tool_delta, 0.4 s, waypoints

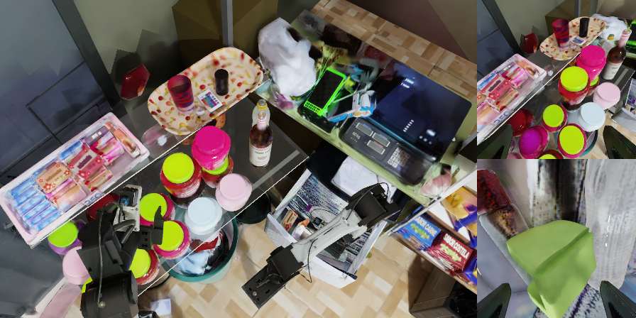R 381 1394 353, 9 99 13, 60 -16 79, 91. L -226 779 271, 5 49 87, 99 11 -12, 92. Camera 1231, 0 89 45, 100 0 0

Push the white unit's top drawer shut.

R497515435502500506477 L500500500500500500501
